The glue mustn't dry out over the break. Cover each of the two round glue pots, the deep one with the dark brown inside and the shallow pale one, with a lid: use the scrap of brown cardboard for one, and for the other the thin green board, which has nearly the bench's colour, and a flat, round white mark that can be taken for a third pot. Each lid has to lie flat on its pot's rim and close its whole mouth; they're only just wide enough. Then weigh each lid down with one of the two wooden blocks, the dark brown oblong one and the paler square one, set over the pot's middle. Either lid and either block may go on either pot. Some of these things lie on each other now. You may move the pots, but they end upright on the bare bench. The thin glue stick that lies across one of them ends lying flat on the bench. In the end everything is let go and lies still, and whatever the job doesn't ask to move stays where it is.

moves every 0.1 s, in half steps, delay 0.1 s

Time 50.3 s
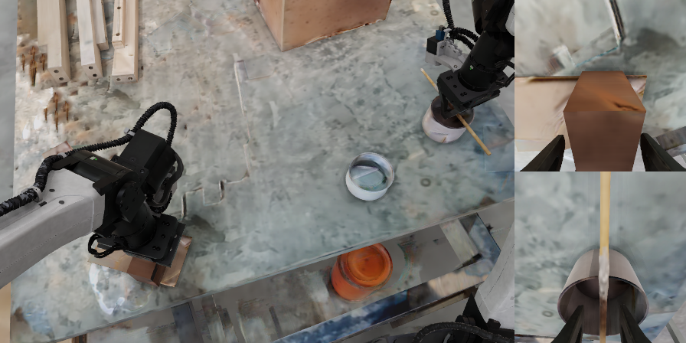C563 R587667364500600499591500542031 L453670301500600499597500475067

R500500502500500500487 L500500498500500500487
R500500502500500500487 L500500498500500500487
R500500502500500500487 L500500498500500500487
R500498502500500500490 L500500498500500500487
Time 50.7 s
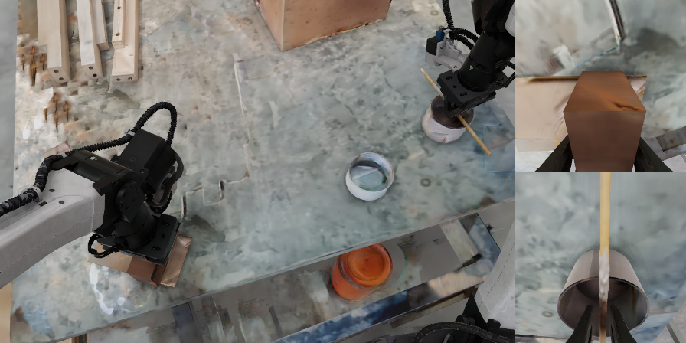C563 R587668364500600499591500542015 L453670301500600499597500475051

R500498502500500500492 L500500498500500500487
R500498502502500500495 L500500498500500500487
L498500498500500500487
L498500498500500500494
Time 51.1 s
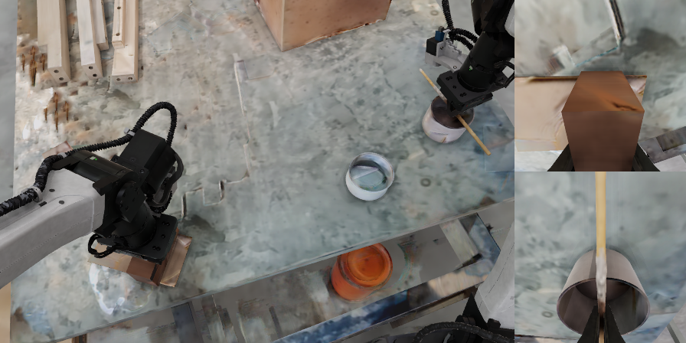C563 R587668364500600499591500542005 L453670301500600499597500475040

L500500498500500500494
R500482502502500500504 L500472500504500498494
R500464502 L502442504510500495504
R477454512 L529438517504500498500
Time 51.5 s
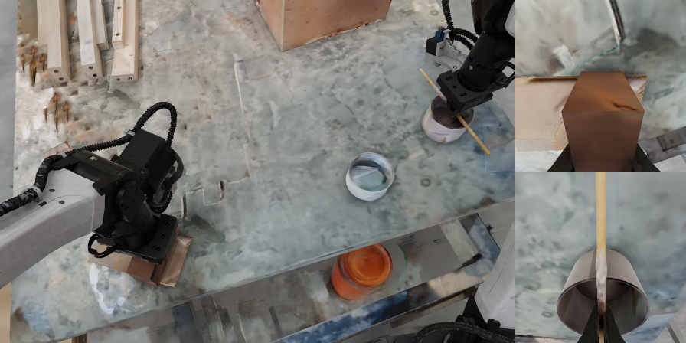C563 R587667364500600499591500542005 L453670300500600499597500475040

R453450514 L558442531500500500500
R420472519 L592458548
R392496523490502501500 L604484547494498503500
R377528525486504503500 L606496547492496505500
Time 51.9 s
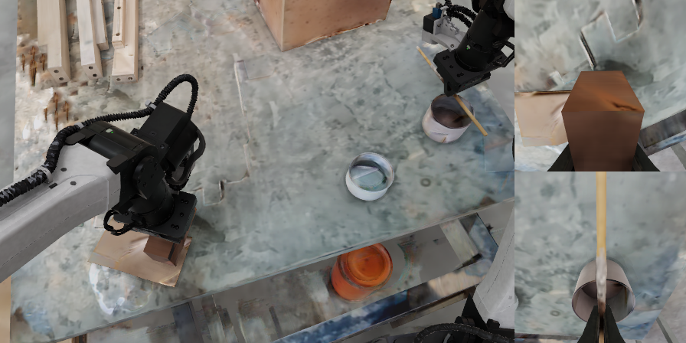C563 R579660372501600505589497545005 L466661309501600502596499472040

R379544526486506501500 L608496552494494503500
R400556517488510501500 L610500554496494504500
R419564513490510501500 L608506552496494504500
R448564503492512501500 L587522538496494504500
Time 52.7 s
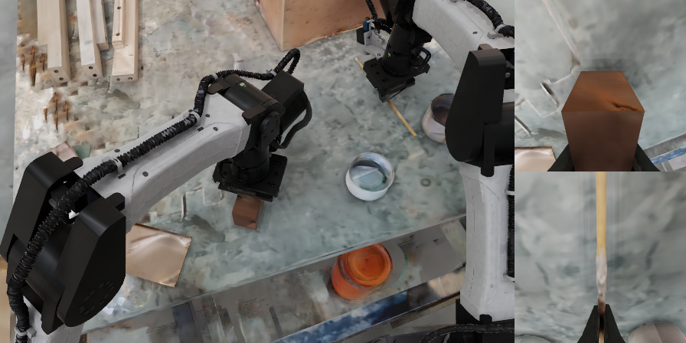C563 R559675378501600499590500544005 L494667324500600499597500474040

R488536499 L500522498
R488530495 L500522498
R489524493 L500522498
R489520493 L500520498
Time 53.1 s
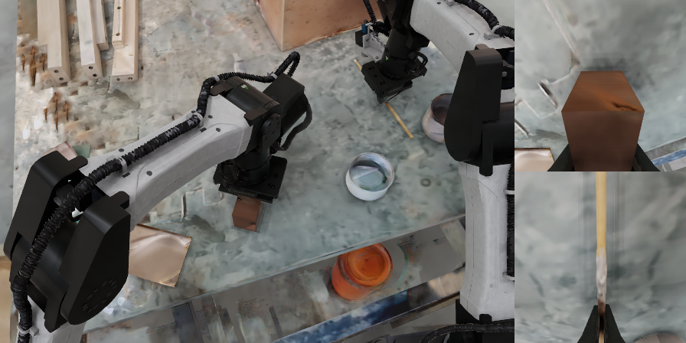C563 R559677379500600500590499544005 L494668323500600499597500475040

R489520491 L500518500
R489520489 L502518500
R489520489496504502500 L502516500
R489516491 L500512500
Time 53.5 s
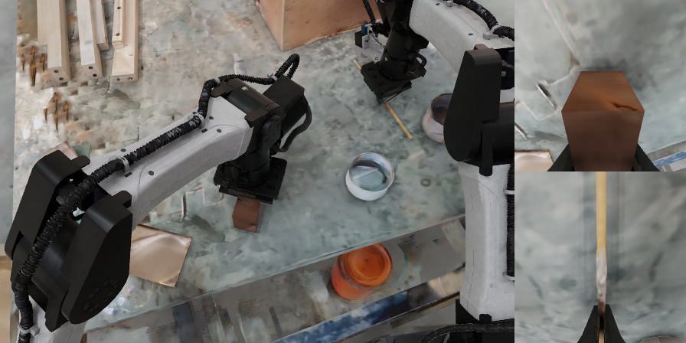C563 R558679378501600500590500543005 L494669323500600499597500475040

R492508497 L500506500
R496504500
hold
hold
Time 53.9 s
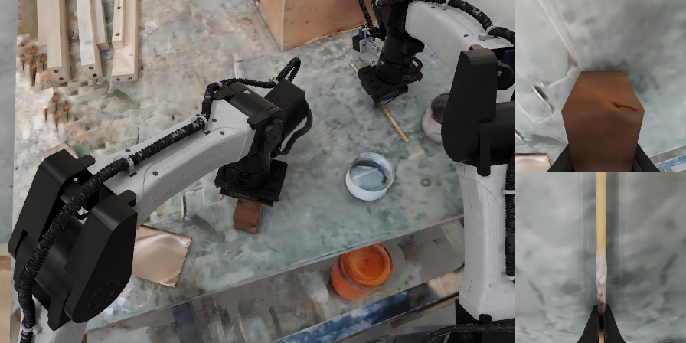C563 R557680378501600499591500542005 L494670323499600499597500475040

hold
hold
R500500498498500500540 L500498500500500500540
R500498498498500500540 L500498500500500500540
R500498498500500500540 L500498500500500500524
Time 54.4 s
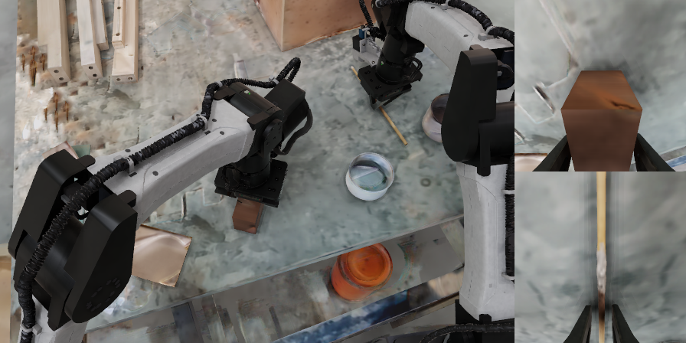C563 R557680378501600499591500542031 L494670323499600499597501475067

R500496500500500500540
R499458510510500501540 L504454504509500493500
R496420518520500504524 L507414509518500483500
R497396516524500504508 L509392511522500480500
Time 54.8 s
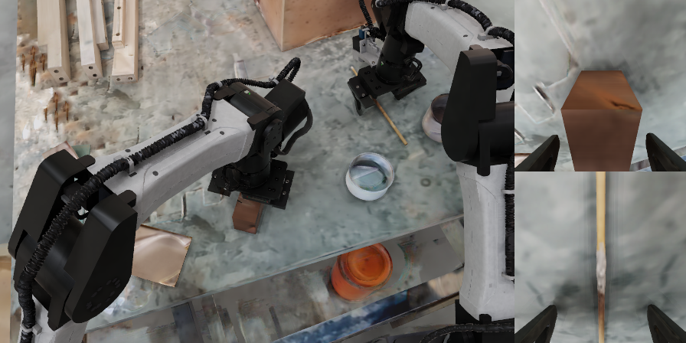C563 R557680378501600499591500542089 L494670323499600500597500475080

R495374512528500504500 L509378511524500478500
R490358495532502507500 L495386510522494482500
R488358477532502507500 L483402509517486485500
R478378450531502509500 L436424517511474489500
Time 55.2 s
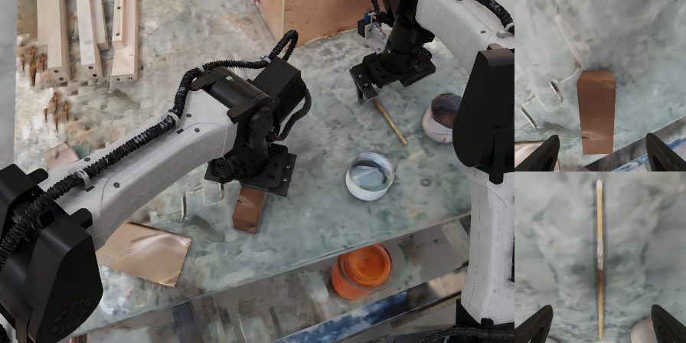C563 R557667376500600508591497541094 L495655325508599510597494476080

R471394439533502511500 L391436525507462493500
R468414431533504513500 L353454533502456496500
R465426437535504513500 L338468538500454498500
R465438439537506515500 L343480532500460500500
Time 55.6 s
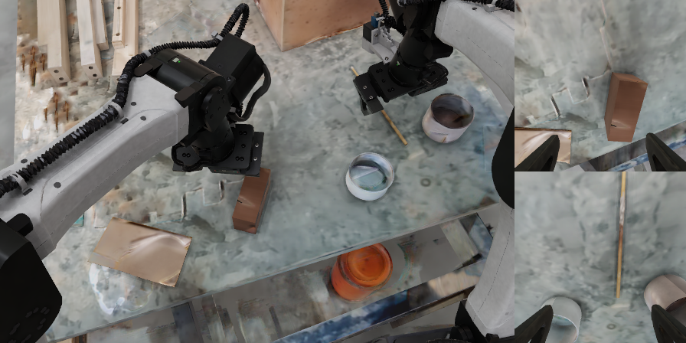C563 R554658362497599513591497541094 L480650329508599513599493493080

R463446439537506515500 L349486527500464500500
R463456437537508515500 L351484527502466498500
R463462439537508515500 L351482529504468498500
R466478451533508515500 L353498531500470500500
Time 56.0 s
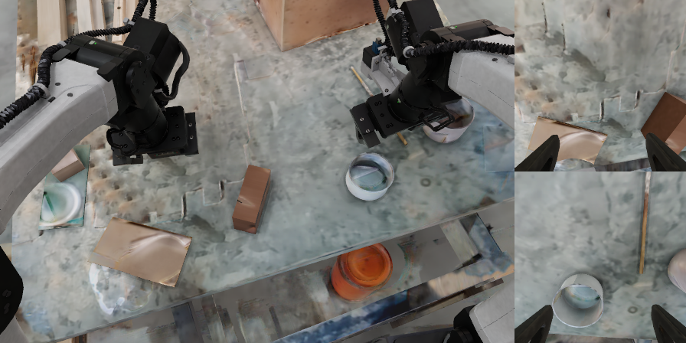C563 R550656346494597521592497539094 L456652335503599511599495516080

R473488464531508513500 L355518532496470500500
R481500486525508510500 L357520532498472500500
R486506499521508508500 L359522534498470498500
R491516513514506505500 L360520538502470498500
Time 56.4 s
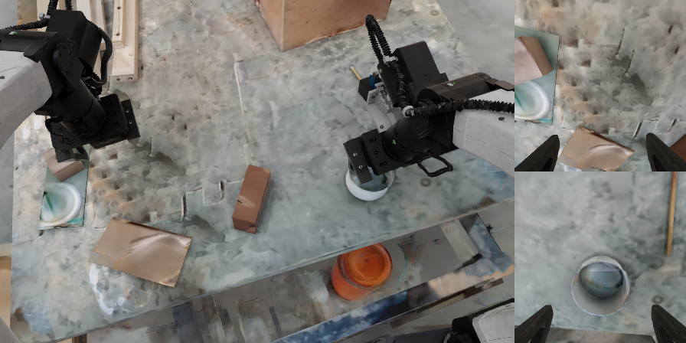C563 R546660335490596525593499537094 L432654340500600509593496536080

R496526518506504501500 L359512546506468499500
R498514522506504501500 L380516544508468499500
R498506520506502501500 L400524539508468499500
R498492518510502501500 L442532525504478498500
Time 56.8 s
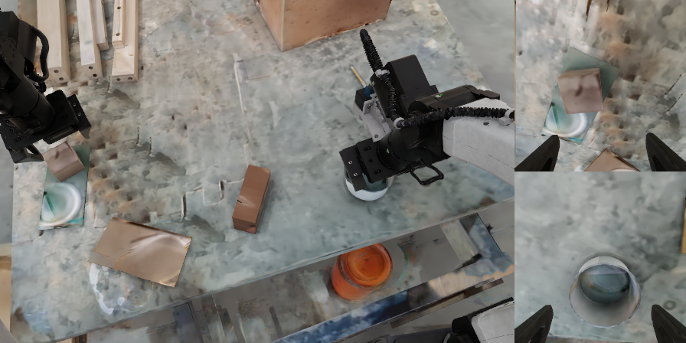C563 R546666334491597523593500536094 L408660344498600507583497555080

R498486518512502501500 L470532519500488498500
R498486518512502501500 L486516519502494498500
R498486518512502501500 L488502517504496498500
R499488514510500501500 L488492517508496499500
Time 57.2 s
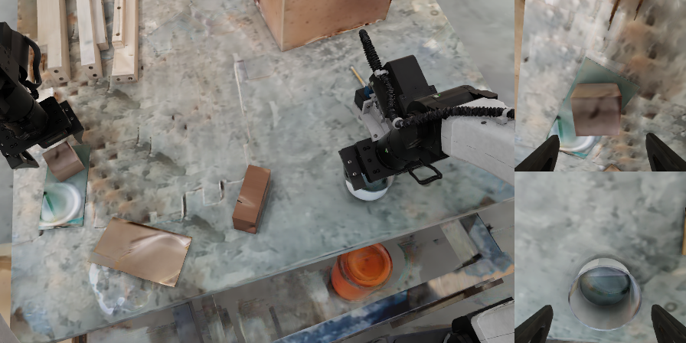C563 R545666335491597524593500535094 L406665344499600504581499559080

R501490510508500501500 L488488517508496499500
R503490506 L489488515508496499500
R504490504 L489488513508498499500
R502490502 L491490513506498499500
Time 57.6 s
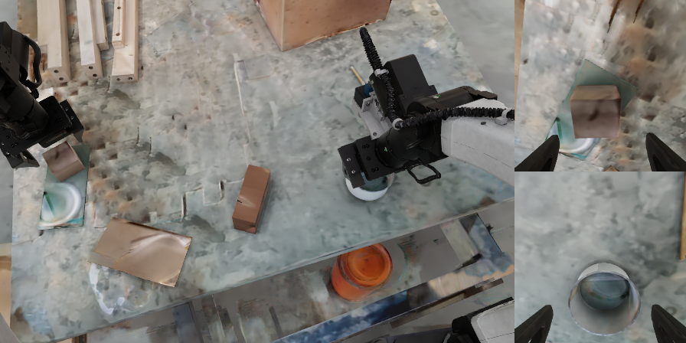C563 R545666336490596526594500535094 L406665345499600505581498559080

R502492502 L493492509
R502496500 L497492508
hold
L504500498
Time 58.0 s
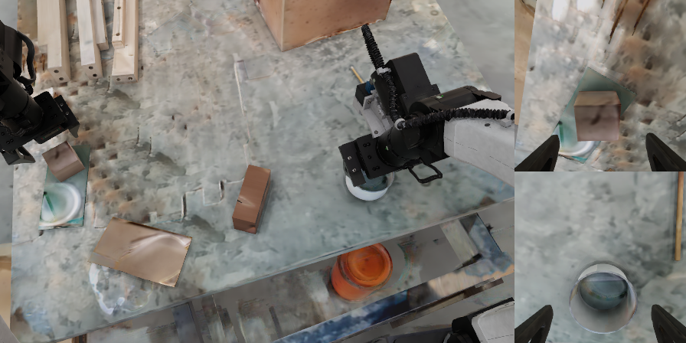C563 R545665337490595528594499535094 L404664347498600507580497560080

L504500498
hold
R500516496494500497500 L503518494496502498500
R503534492488500495500 L501536490490502497500
R503550488483500492500 L501554486484502497500
R505568484477500492500 L504570482480504496500
R506566482477500492500 L503562484482504496500
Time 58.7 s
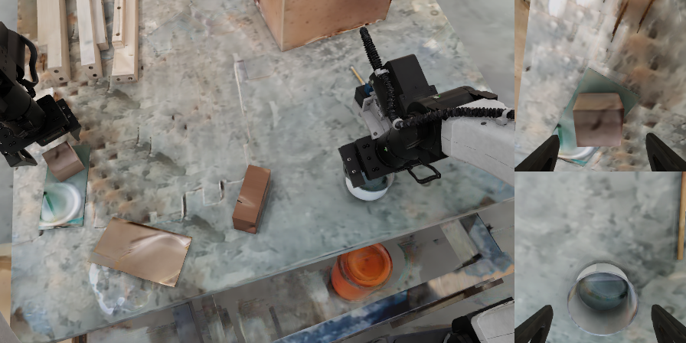C563 R546667336491596525594499535094 L404668346499600504580498560080

R503552486480500494500 L503546488488504497500
R503534490486500495500 L503524492494504497500
R501524494490500497500 L503514492
R501520494492500497500 L503512492
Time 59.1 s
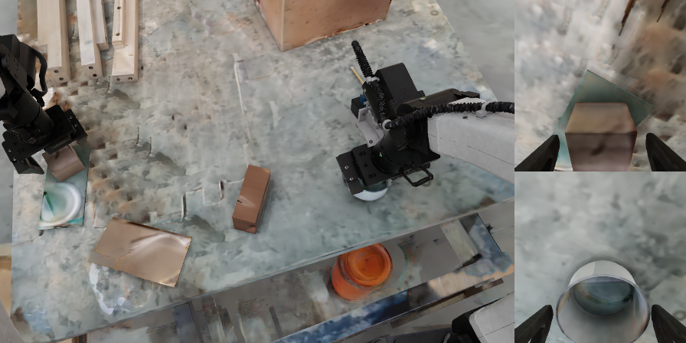C563 R546672335494598519594499535094 L404673345500600500580500560080

R500518496492500497500 L503512492
R500518496492500497500 L503512490
R500518496492500497500 L503512490
R500514496 L503512490
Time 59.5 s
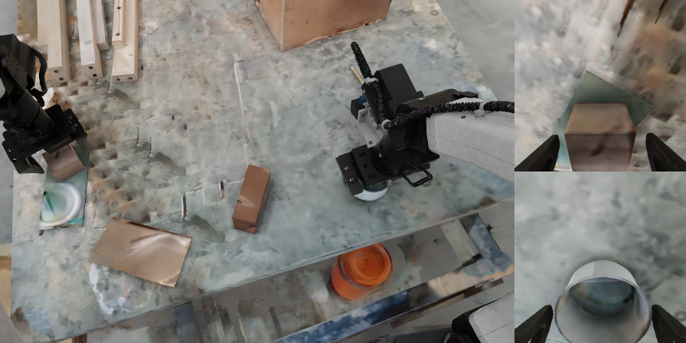C563 R546674334494598517594499535094 L404673346500600500580500559080

R500506500 L501512490
L501512490
L501510490
R498496502 L503508492
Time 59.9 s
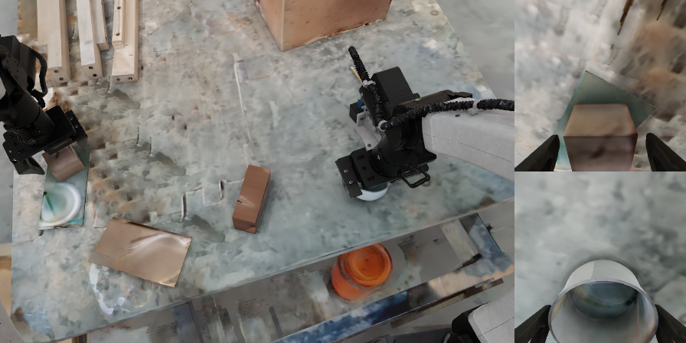C563 R546675334495599515594499535094 L404675345501600499581500559080

R498496502 L502504496
R498496502 L500500500
hold
hold
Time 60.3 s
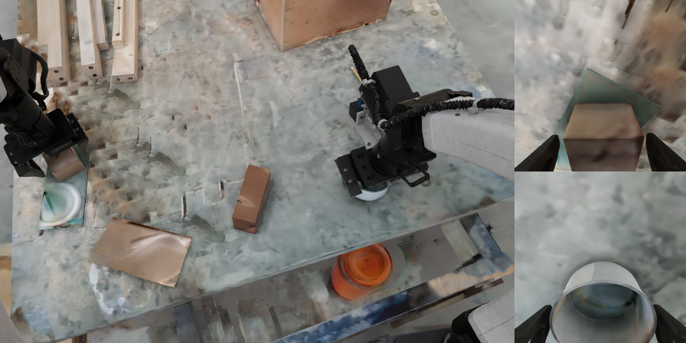C563 R546675334495599516594499535094 L405675344501600498581500559080

hold
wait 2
R500500500500500500495 L500498502500498502495
R500500500500500500495 L500498502500498502495
R500500500500500500494 L500498502500498500494
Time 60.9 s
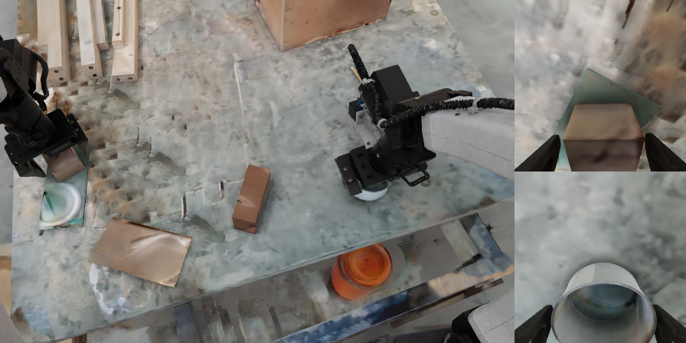C563 R546675334495599516594499535091 L405675344501600498581501559077

R500500500500500500494 L500496502500500500494
R500500500500500500494 L502496502500500500494
R500500500500500500494 L500496502500500502494
R500500500500500500494 L500496502500500502494
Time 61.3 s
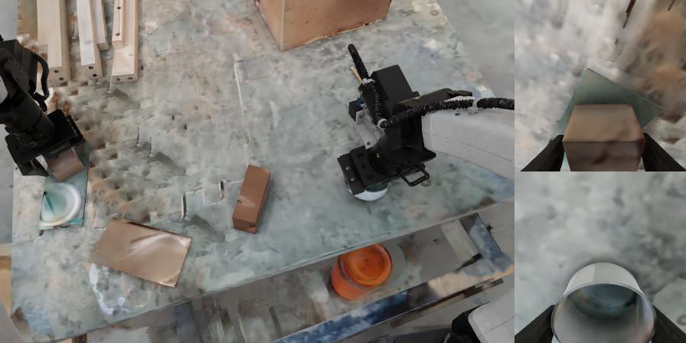C563 R546675334495599516594499535082 L405675344501600498581501559068

R500500500500500500494 L500496502500500500494
R500500500500500500494 L502496502500500500494
R500500500500500500494 L502498500500500500494
R500500498500500500494 L502498496498500500494
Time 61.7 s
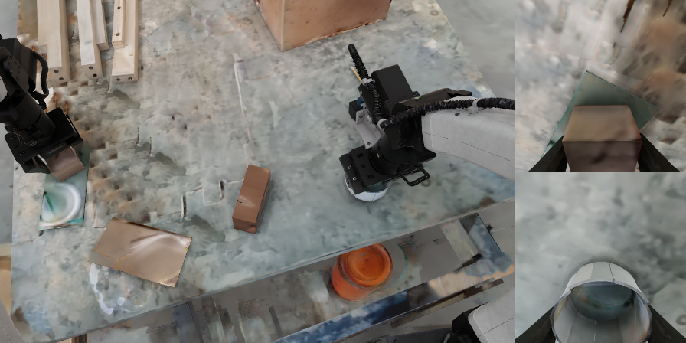C563 R546675335495599516594499535077 L404675345501600498581500559059

R500500498500500500495 L502500496498498500494
R500502498500500500507 L502500496498498500494
L500500496498500500494
L500500496498500500494
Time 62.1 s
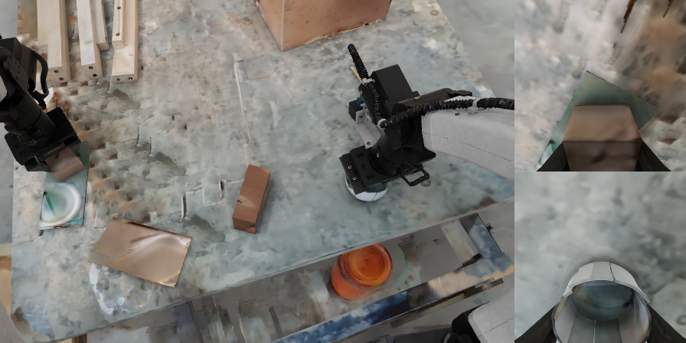C563 R546675335495599516594499535076 L404675345501600498581500559051

L500500496500500500494
L500500496500500500495
L500500496500500500495
L500460502506500501507
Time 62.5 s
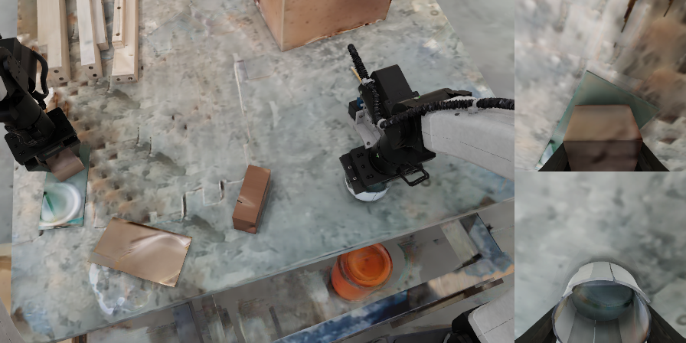C563 R546675335495599516594499535076 L404675345501600498581500559050

L499422506512500503500
L530406505512500501500
L557396509514500501500
L598410509514500501500
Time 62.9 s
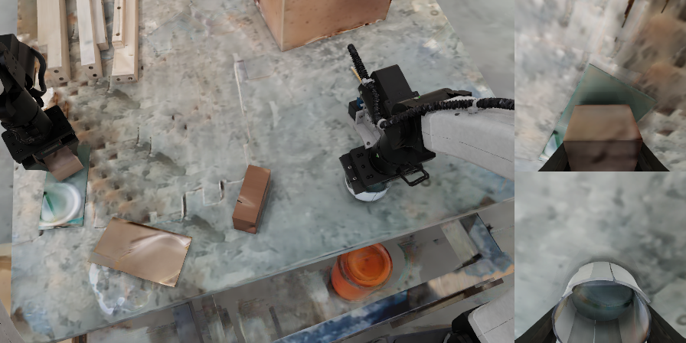C563 R546675335495599516594499535076 L406671344501600497580501560050

L630432509510500501500
L640478502502498500500
L635512498498494500500
L600528501500492500500
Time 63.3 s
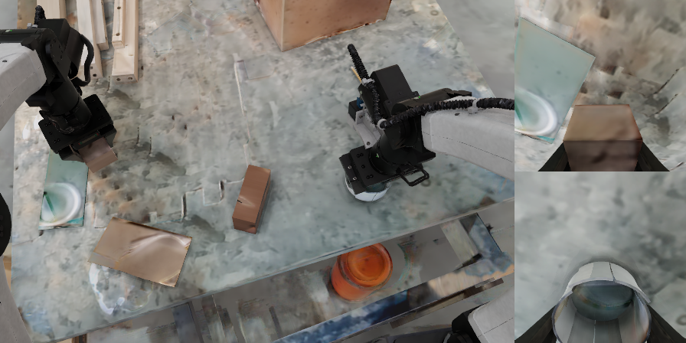C563 R546675334495599516594499535076 L429666345501600498583501556050

L574542502500490500500
L538548505502490500500
L517548508504492500500
L503540508504494500500
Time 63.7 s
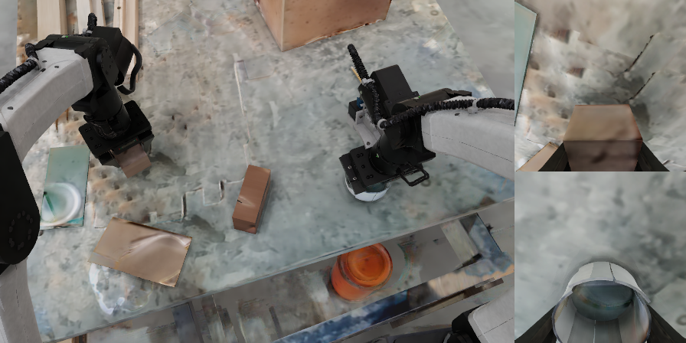C563 R546675334495599516594499535076 L438670344500600496581503558050

L501532512506496501500
L501524512506498501500
L501518510506500501500
L501514508
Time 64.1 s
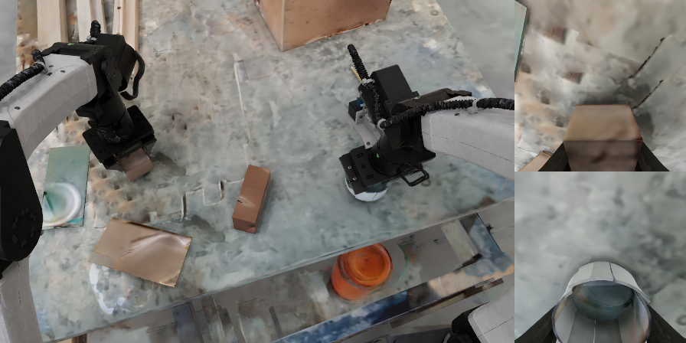C563 R546675334495599516594499535076 L438673344500600496580502560050

L499514506
L499514506
L500514504
L499510506
